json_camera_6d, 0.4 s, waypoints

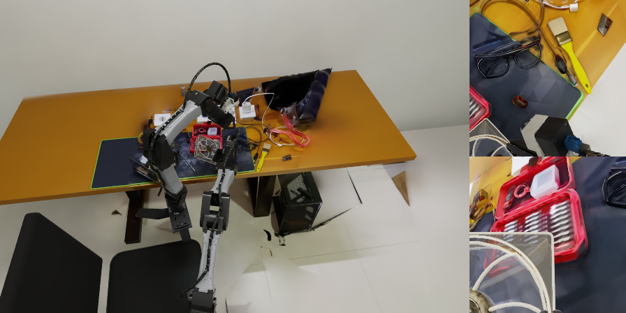R -70 -18 1416, -29 -32 90, 86 34 39, 5. L -24 -141 1279, 46 29 84, 71 45 -54, 49. Camera 1152, 0 -65 -76
{"right": {"position": [-0.070, -0.018, 1.416], "rotation": [0.429, -0.887, -0.172, 0.856, 0.338, 0.391], "gripper": 0.005}, "left": {"position": [-0.024, -0.141, 1.279], "rotation": [0.540, -0.842, 0.000, 0.707, 0.454, -0.543], "gripper": 0.049}}

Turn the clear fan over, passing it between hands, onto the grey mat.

{"right": {"position": [-0.069, -0.008, 1.420], "rotation": [0.091, -0.971, -0.222, 0.985, 0.055, 0.163], "gripper": 0.000}, "left": {"position": [-0.041, -0.140, 1.295], "rotation": [0.536, -0.841, 0.069, 0.785, 0.466, -0.408], "gripper": 0.050}}
